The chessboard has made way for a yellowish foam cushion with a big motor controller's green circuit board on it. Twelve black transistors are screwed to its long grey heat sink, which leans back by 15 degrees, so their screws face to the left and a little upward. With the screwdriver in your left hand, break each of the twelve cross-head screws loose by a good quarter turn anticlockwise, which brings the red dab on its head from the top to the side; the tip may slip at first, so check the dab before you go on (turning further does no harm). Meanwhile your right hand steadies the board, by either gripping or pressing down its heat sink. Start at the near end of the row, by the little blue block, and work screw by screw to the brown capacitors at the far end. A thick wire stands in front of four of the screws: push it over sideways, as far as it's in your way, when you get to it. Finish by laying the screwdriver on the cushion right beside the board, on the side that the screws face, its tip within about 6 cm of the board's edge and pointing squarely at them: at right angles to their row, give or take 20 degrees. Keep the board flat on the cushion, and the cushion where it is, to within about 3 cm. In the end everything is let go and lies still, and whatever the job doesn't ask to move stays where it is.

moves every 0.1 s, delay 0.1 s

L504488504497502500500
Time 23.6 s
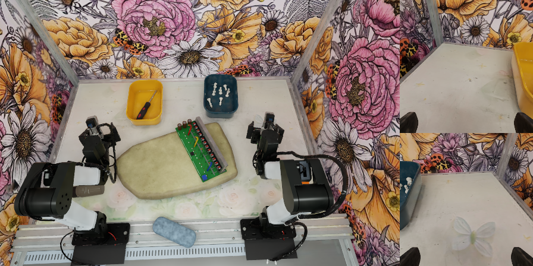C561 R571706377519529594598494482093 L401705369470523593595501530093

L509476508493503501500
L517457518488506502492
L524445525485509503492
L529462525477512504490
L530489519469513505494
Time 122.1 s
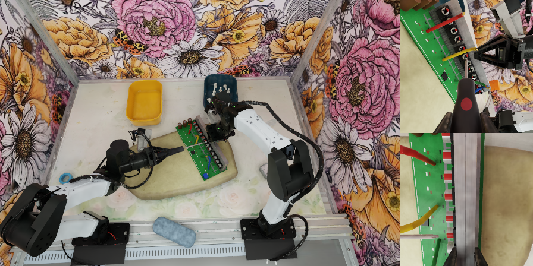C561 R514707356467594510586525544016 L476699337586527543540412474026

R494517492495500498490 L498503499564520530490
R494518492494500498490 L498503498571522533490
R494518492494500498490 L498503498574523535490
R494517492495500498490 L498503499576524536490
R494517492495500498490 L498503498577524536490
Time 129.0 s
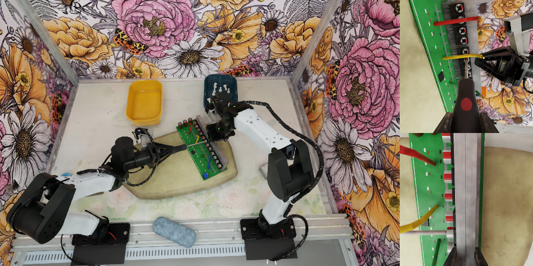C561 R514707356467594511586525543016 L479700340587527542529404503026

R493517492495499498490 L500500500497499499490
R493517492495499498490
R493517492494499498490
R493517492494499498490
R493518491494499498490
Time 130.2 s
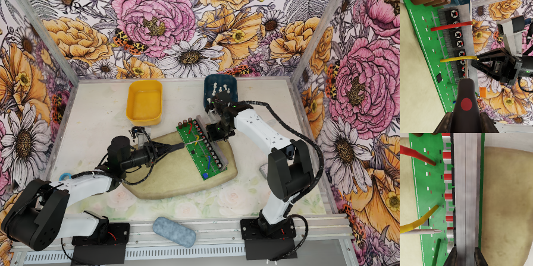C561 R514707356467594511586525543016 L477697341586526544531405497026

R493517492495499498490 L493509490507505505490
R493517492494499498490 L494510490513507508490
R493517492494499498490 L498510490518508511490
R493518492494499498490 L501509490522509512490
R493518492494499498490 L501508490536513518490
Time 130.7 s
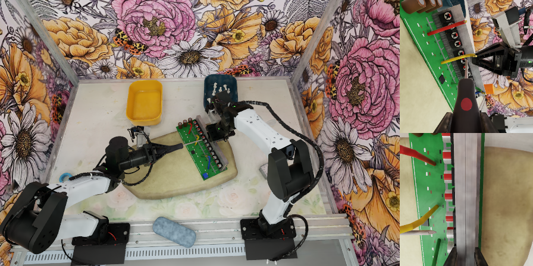C561 R514707356467594511587525543016 L476697340586526543537409482026

R493518492494499498490 L499508491550516525490
R493517492495499498490 L498507493561519530490
R493517492495499498490 L498507493567521532490
R493518492494499498490 L498507494570521533490
R493518492494499498490 L498508494571522534490
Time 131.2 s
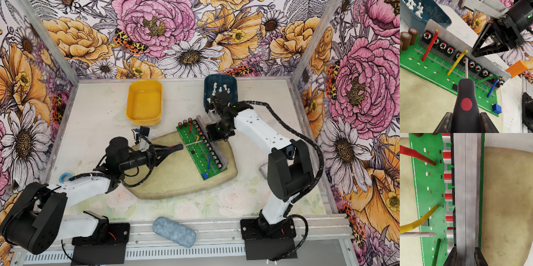C561 R514707356467594511587525543016 L476698339586527543550452428026

R493517492495499498490 L498508494572522534490
R493517492495499498490 L498508494572522534490
R493518492494499498490 L498507494572522534490
R493518492494499498490 L498507494572522534490
R493517492494499498490 L498507494572522534490
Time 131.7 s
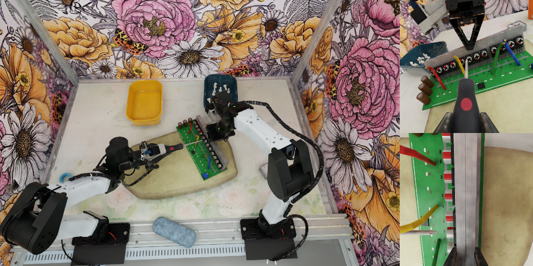C561 R514707356467594511587525543016 L476698339586527543529544415026

R493518492494499498490 L498508494571522534490
R493518492495499498490 L498507494571522534490
R493517492495499498490 L498507494571522534490
R493518492494499498490 L500508495558518528490
R493518492494499498490 L502509496544514522490
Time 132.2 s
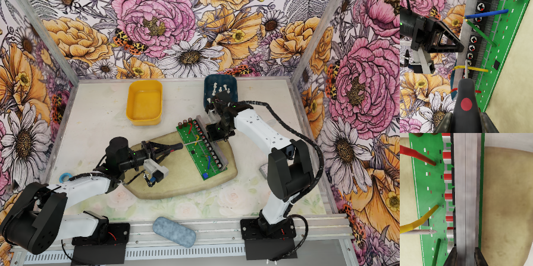C561 R514707356467594511587525543016 L475698340586527543481596479026

R493518492494499498490 L502509496527509514490
R493518492494499498490 L501508496514505508490
R493518492494499498490 L500509497506503504490
R493517492495499498490 L500509497502501502490
R493517492495499498490 L499509497
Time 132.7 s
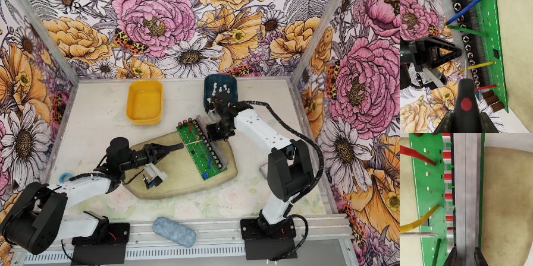C561 R514707356467594511587525543016 L476697340586527543465593512026

R493518492494499498490 L499510496
R493518492494499498490 L499510496497501501490
R493517492495499498490 L499508497497501501490
R493517492494499498490 L500504498
R493517492494499498490 L500502498
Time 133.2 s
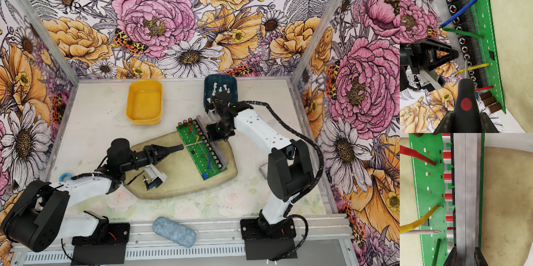C561 R514707356467594511587525543016 L476699339586527543464593512026

R493517492495499498490 L500502498
R493517492495499498490 L500501498
R493518492494499498490 L500501498
R493518492494499498490 L500502498
R493517492495499498490 L500501498
R493517492495499498490 L500501499
R493518492494499498490
R493517492495499498490
R493518491494499498490
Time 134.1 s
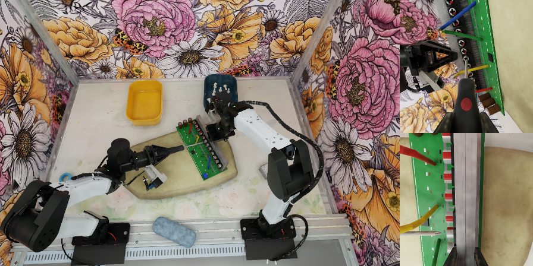C561 R514707356467594511587525543016 L476700339586528542464593511026

R493518492494499498490
R493518492494499498490 L502499502
R494518492495499498490 L505499504
R493517492495499498490 L505500505
R493518492494499498490 L504498505
R494518492494499498490 L503494505
R493517492495499498490 L503491505503499498490
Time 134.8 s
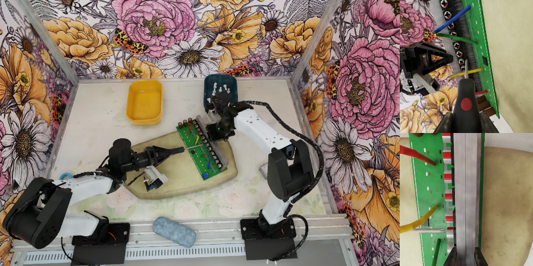C561 R514707356467594511587525543016 L476702338586530541463593509026

R493518492494499498490 L503491505503499499490
R494518492494499498490 L503491505503499499490
R493518492494499498490 L503491505503499499490
R493518491494499498490 L502492505503498499490
R493518492495499498490 L500495504
R493517492495499498490 L500497503
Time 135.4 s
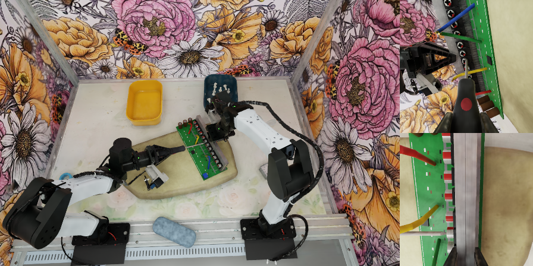C561 R514707356467594511587525543016 L477701339586529541464593510026

R494518492494499498490 L499498502
R494518492494499498490 L500498501
R493517492495499498490
R493518492495499498490
R493518492494499498490
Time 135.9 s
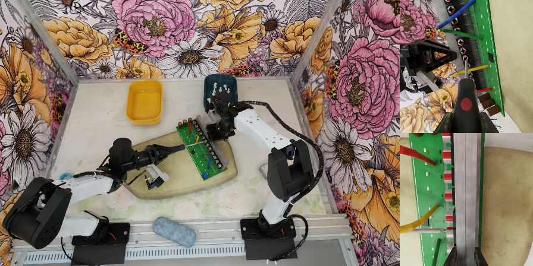C561 R514707356467594511587525543016 L477700340586528543464593511026

R494518491494499498490 L498499498
R494517492495499498490 L496499496
R494518492494499498490 L498499498
R493518492495499498490 L501500500
R493518491494499498490 L501502500
R493518492494499498490 L501503500
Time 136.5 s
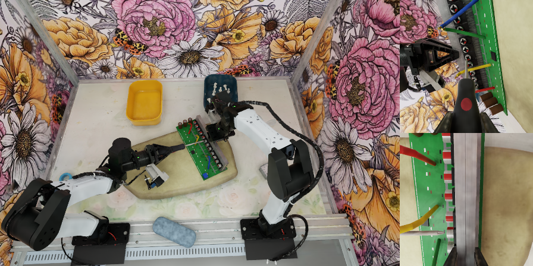C561 R514707356467594511587525543016 L477699340586527543464593512026

R493518492495499498490 L501503500
R493517492495499498490 L500503500
R494518492494499498490 L500503500
R494518492494499498490 L500503501
R494518492494499498490 L500503501
R493518491495499498490 L500503501
R493518491494499498490 L500502500
R494518492494499498490
R494518492494499498490
R494518491494499498490
R493517492495499498490 L502502501
R493518491495499498490 L505503501
R494518492494499498490 L507504503
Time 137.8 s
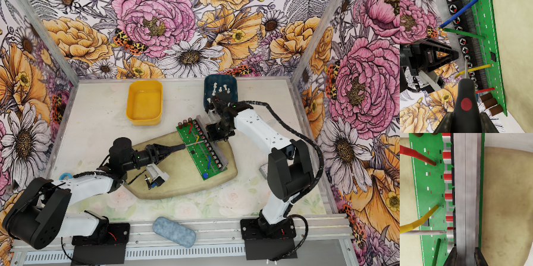C561 R514707356467594511587525543016 L478700340586528543464593511026

R494518492494499498490 L508503503
R493518492494499498490 L506501502493498496490
R493518492495499498490 L504501502485495493490
R493517491495499498490 L504500502466490485490
R494517491494499498490 L504500502449485477490
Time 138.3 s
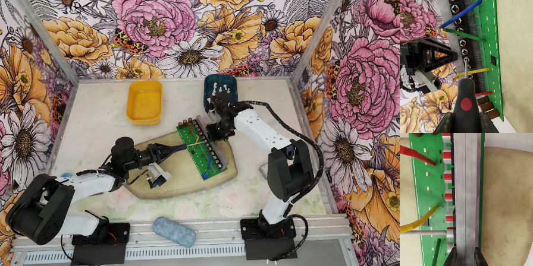C561 R514707356467594511587525543016 L479700340586528542468595502026

R494517492495499498490 L503500502437481472490
R493517491495499498490 L503500503430479469490
R493517491495499498490 L503500503427478467490
R494517491494499498490 L503501503425478466490
R494517492494499498490 L503501503424478466490
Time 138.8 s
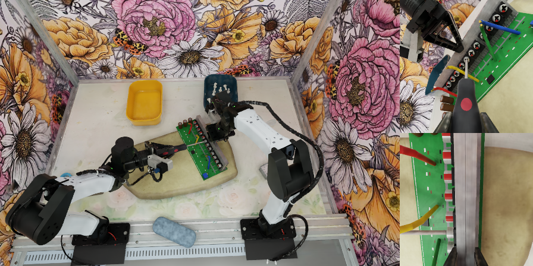C561 R514707356467594511587525543016 L479700340586528542509574433026

R493517491495499498490 L503501503424478466490
R493517491494499498490 L503501502424478466490
R493517491495499498490 L503501502424478466490
R493517491494499498490 L503501502424478466490
R493517491494499498490 L503501502425478466490
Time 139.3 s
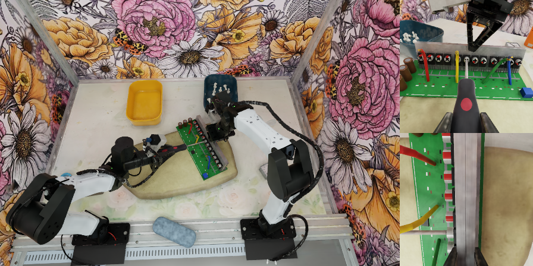C561 R514707356467594511587525543016 L479700340586528542547484413026

R493517491495499498490 L502501501446484476490
R493517491495499498490 L500500500467491485490
R494517492494499498490 L500500500484496493490
R493518491494499498490 L500500500493498497490
R493517491495499498490 L500500500497499499490
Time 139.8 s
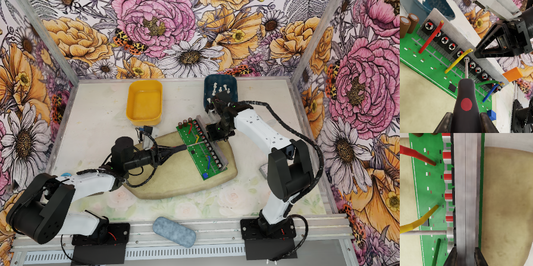C561 R514707356467594511587525543016 L479700340586528542548432445026

R493517491495499498490
R493517491494499498490
R494517491494499498490
R494517491494499498490
R493517491495499498490
R493517491495499498490 L493498496507503503490
R493517492495499498490 L486496493514504506490
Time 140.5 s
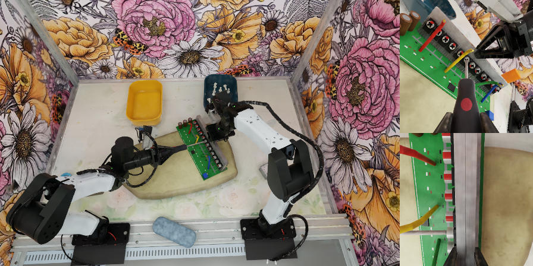C561 R514707356467594511587525543016 L479700340586528542548430447026

R494517491494499498490 L477495487513505506490
R495518492494499498490 L469495483510504505490
R495518492494499498490 L469498481513506506490
R495518492494499498490 L473504479517509510490
R495518492494499498490 L479507485520511512490
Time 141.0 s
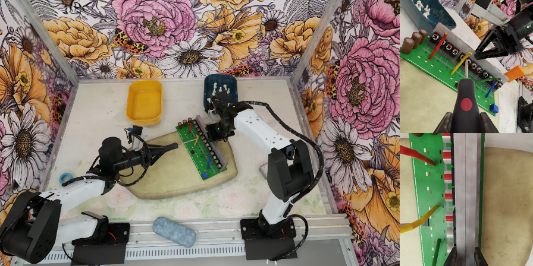C561 R513707356467594511587525543016 L470696339585526545551441437026

R495518492494499498490 L482507491522512513490
R495518492494499498490 L487506499524512513490
R495518492494499498490 L490502506526512513490
R495518492494499498490 L497498510527512513490
R495518492494499498490 L500496512528512513490
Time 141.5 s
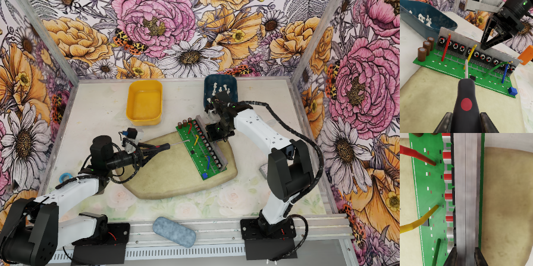C561 R513707356467594511587525543016 L463697340585528544552467421026

R495518492494499498490 L506498508528512513490
R495518492494499498490 L510502506528512513490
R495518492494499498490 L515504503527511512490
R495518492494499498490 L519503504529511512490
R495518492494499498490 L520501505531509512490
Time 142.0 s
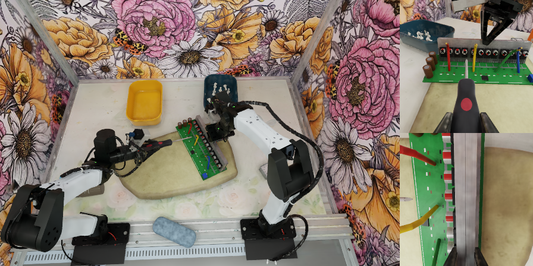C561 R513707356467594511587525543016 L466698344586529541543499410026

R495518492494499498490 L519499507532508512490
R495518492494499498490 L512497506525505508490
R495518492494499498490 L506496506517503505490
R495518492494499498490 L501495505527505509490
R495518492494499498490 L501496503540510515490
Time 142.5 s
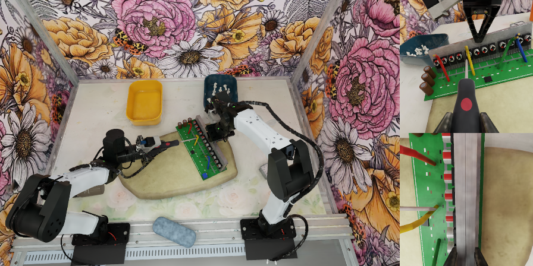C561 R513707356467594511587525543016 L471700345587529540533527409026

R495518492494499498490 L501497502551514521490
R495518492494499498490 L501498501556516524490
R495518492494499498490 L504499494550514521490
R495518492494499498490 L506500487542512518490
R495518492494499498490 L508501482536510515490
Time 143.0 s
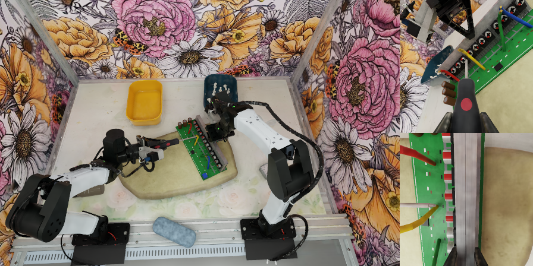C561 R513707356467594511587525543016 L472699345586529541508574433026

R495518492494499498490 L506502478532509514490
R495518492494499498490 L505501480531508513490
R495518492494499498490 L504501482530507512490
R495518492494499498490 L499502492528507512490
R495518492494499498490 L496502499526507511490
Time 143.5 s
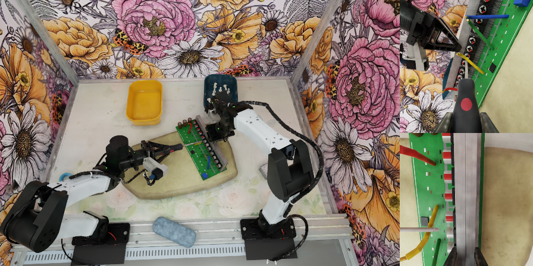C561 R513707356467594511587525543016 L475699340586529541487592464026

R495518492494499498490 L494501504522505509490
R495518492494499498490 L494501505520505508490
R495518492494499498490 L495501507520506508490
R495518492494499498490 L496501507519506507490
R495518492494499498490 L500499506521508508490
